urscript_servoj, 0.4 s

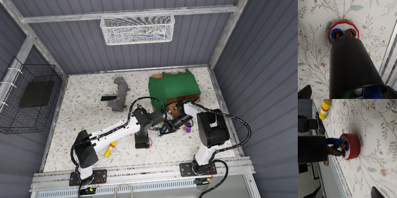R joints 10 103 55 -65 -57 -33, 198 -128 75, -35 79 -50, 31 -41 -86, 60. L joints -63 111 101 -85 0 27, 159 1 128, -5 10 -99, -100 -2 5, 93. Camera -87 -37 962, 51 -2 -86, -7 -100 -1
servoj([0.1743, 1.7967, 0.9617, -1.1280, -0.9920, -0.5766]) # right
rq_move(90) # right
servoj([-1.0910, 1.9422, 1.7588, -1.4912, 0.0044, 0.4693]) # left
rq_move(0) # left

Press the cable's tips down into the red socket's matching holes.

rq_move(91) # right
servoj([-1.1037, 1.9402, 1.7774, -1.4072, 0.0090, 0.4562]) # left
rq_move(1) # left
